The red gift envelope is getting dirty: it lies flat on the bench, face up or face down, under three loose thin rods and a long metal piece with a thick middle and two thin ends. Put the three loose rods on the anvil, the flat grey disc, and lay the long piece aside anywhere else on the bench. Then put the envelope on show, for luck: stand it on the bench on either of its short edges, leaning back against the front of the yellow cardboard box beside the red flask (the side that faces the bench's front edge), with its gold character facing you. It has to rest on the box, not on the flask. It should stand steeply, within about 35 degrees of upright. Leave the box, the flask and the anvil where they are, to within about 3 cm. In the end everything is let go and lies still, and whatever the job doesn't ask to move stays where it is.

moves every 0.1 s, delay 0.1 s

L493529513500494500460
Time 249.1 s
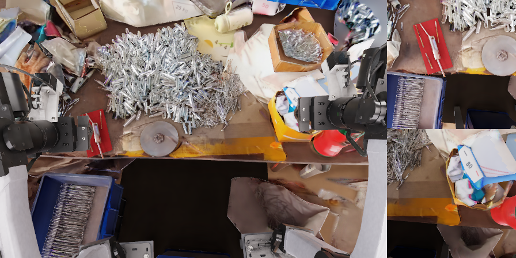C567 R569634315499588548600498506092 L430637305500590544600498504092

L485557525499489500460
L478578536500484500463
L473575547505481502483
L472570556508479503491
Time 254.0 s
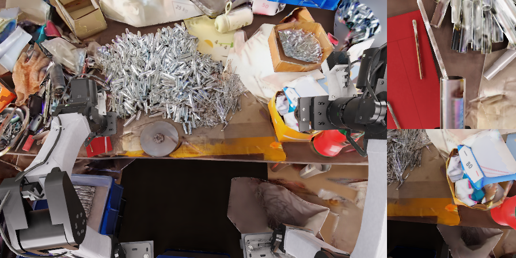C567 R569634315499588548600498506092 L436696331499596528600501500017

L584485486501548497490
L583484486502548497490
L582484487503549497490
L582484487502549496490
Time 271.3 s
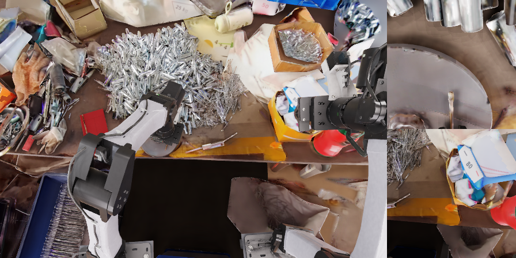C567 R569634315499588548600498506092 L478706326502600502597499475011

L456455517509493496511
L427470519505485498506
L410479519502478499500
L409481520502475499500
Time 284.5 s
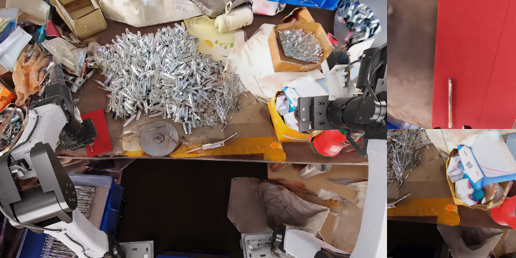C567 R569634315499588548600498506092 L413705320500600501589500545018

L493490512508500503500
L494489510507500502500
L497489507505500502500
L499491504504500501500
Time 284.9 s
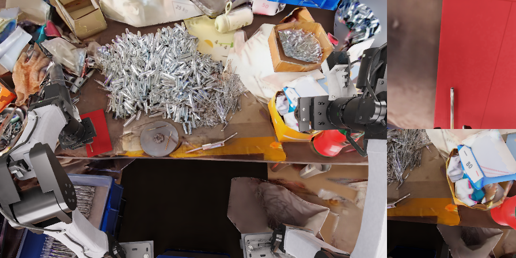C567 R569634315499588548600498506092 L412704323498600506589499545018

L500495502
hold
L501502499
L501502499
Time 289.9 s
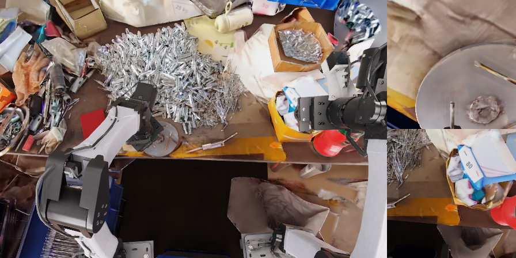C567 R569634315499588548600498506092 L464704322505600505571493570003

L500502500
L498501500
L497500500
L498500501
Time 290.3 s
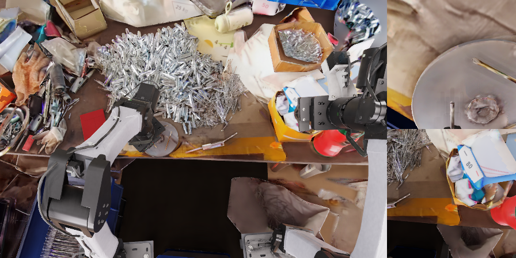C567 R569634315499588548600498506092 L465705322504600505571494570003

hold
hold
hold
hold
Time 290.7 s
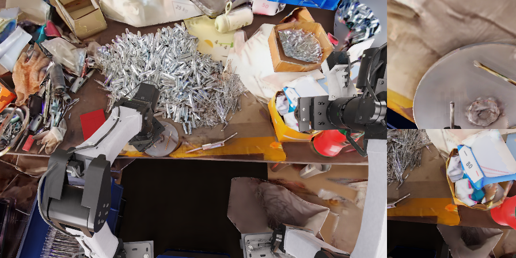C567 R569634315499588548600498506092 L464705323503600505571494570003

hold
L497505498498501500497
L495510496496501501497
L495512495495501501497
L496512495495500501497
L496509496496501500497
L497508496497501500497
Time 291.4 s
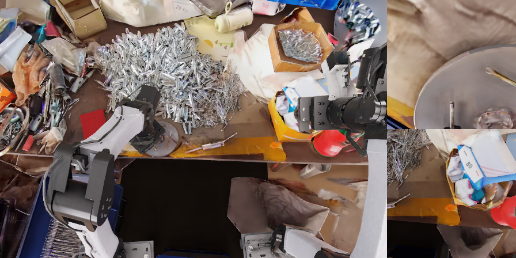C567 R569634315499588548600498506092 L464709321502600500571499571003

L497504498
L497503498
L497503498498501500514
L497504498498501500508
L497504498498501500505
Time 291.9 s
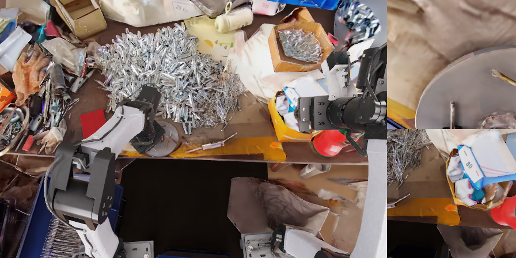C567 R569634315499588548600498506092 L464709321501600499571500571013

L500500500500500500500
L500500500
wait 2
L499489504504500499500
L498478507507501497500
L499465510511501496500
L501453512516501496500
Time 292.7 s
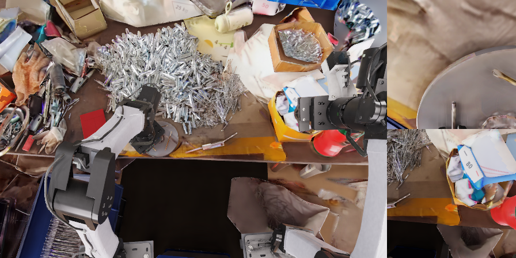C567 R569634315499588548600498506092 L464708321501600501571498571011

L478451518515503497540
L455457521511506499540
L428473524508513504540
L417480525507521508540
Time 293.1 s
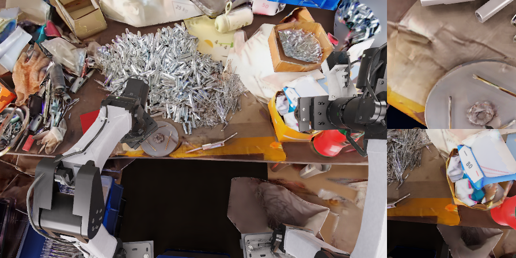C567 R569634315499588548600498506092 L452698328502599514571489570059

L417487523505529511532
L418491524505533513513
L427500524505532513500
L435507522505530512500
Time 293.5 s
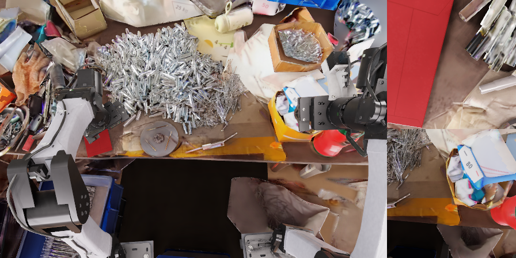C567 R569634315499588548600498506092 L426698333497599516585494553091

L455515521506523509500
L469520521506516506500
L481516519506511504500
L487514514506507503500
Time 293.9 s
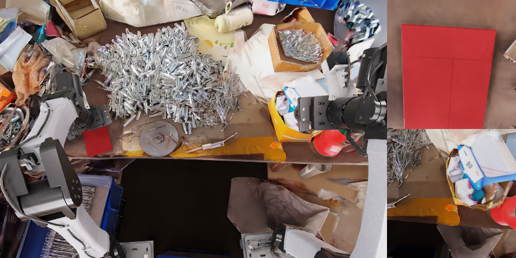C567 R569634315499588548600498506092 L415705337494598518592499538091

L490508510505504502500
L492502507504503501500
L493499506503502501500
L493498505503502500500
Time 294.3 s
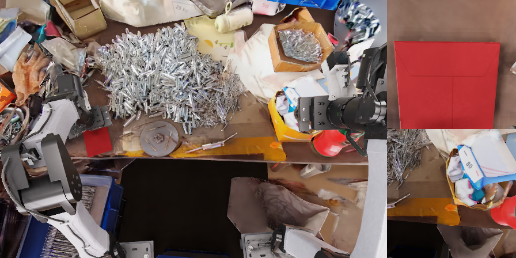C567 R569634315499588548600498506092 L415708338493598519593499536091

L493498504503501500500
L493498504503501500500
L495498504
L499499503
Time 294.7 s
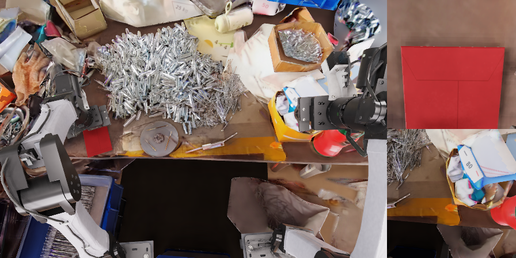C567 R569634315499588548600498506092 L412707339493597521593499536091

L501499502
hold
hold
hold
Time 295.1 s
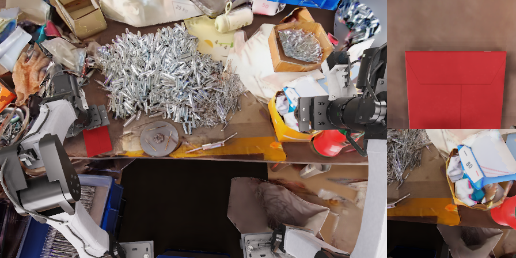C567 R569634315499588548600498506092 L412707339492597522594499535091

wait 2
L503505499499500499500
L504510498497500499500
L504513497496500499500
L504515496496500499500
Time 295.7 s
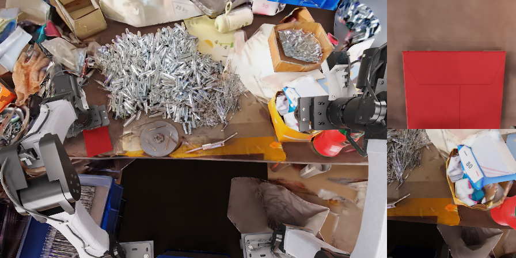C567 R569634315499588548600498506092 L413709339493598520594499535091

L504513497496500499500
L504513497496500499500
L504510497497500499500
L503509498
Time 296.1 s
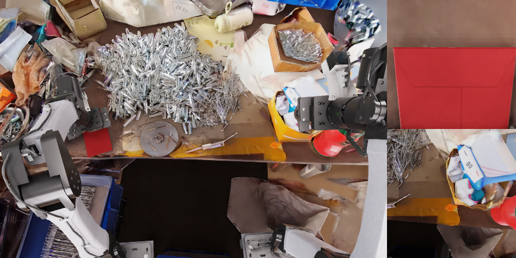C567 R569634315499588548600498506092 L413711338494598519594499535091

L503509498
L504509498
L504509498
L504509498
L503509498497500499495
L503509498497500499495
L504509498497500499494
L504509498497500498494
L504509496497500498494
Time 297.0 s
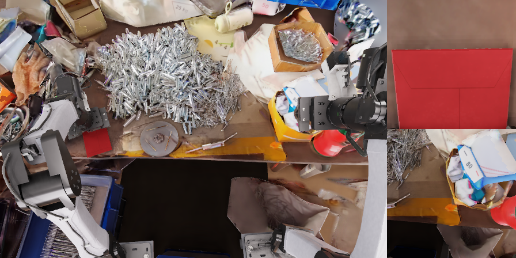C567 R569634315499588548600498506092 L412711339493598518594500535083

L504508496498500498494
L505508496497500498495
L505508496497500498495
L505508496497500498507
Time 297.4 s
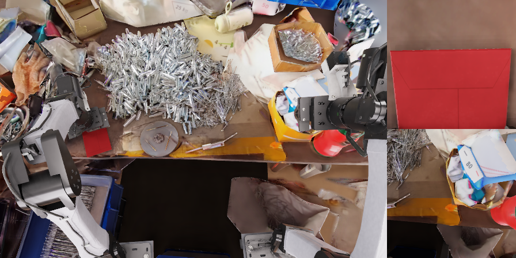C567 R569634315499588548600498506092 L412711339493598518594501535083

L504508496498500498500
L504508496497500498500
L505508496497500498500
L504508496497500498500
L505508495497500498500
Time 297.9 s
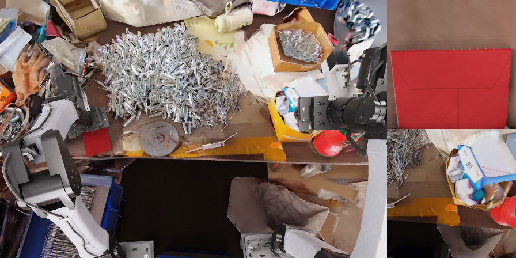C567 R569634315499588548600498506092 L412711339493598519594500535083

L505508495497500498500
L505508495497500498500
L504508494497500498500
L505508495497500498500
L505508495497500498500
L504508495497500498500
L504508494497500498500
R488507498508489494464 L505500495497500498500
R476513495515477488464 L505491495497500498500
R466516493523467483481 L509473494497499497500
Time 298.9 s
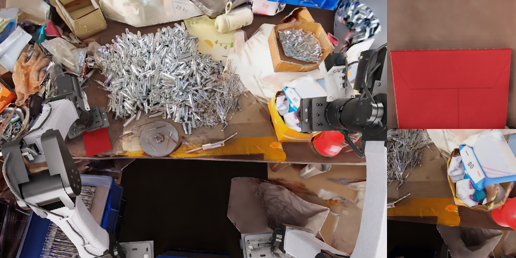C567 R566639313497587548599496514057 L412711339493598518594500535083

R464506497530463480500 L514455494497498497500
R465502504534462480500 L523437492497497498500
R466503508534462479500 L530423492499496499500
R467505509534463479500 L549424485497490498500
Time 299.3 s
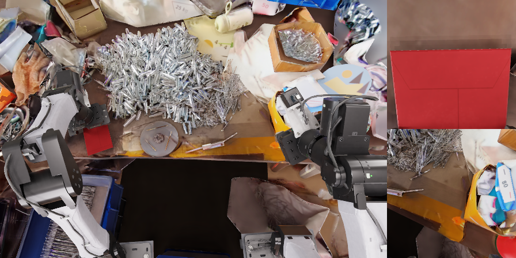C567 R553647308487575565584473547057 L417704339496599513593499536083

R464504508534462479500 L561428479496483497500
R462502506535461479500 L572442473493478495500
R459501504536461480500 L576455468491475495500
R454503501536460481500 L575462466491473495500
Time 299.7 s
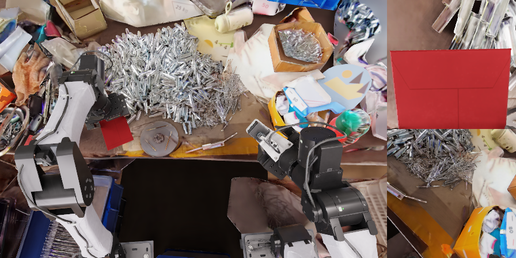C567 R544655306474561575554444563057 L440693336500600506589497546083

R449505498536459481500 L574463467491472495500
R447505495535458482500 L570462470493472495500
R446505494536459483500 L567463472493473495500
R449504493535460484500 L557469473493475496500
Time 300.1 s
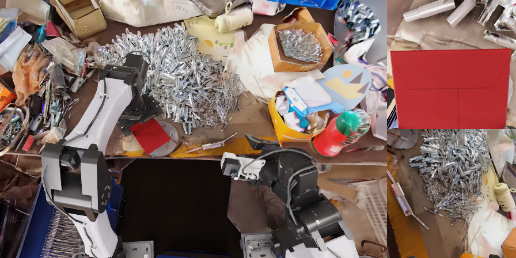C567 R529664304453549573513422561057 L466688330505600498578497563083

R450503491534462486500 L548474475492477497500
R457498492531466488500 L534480478492481498500
R461498493528470490500 L523483481492484499500
R469497495523477493500 L510484484494489501500
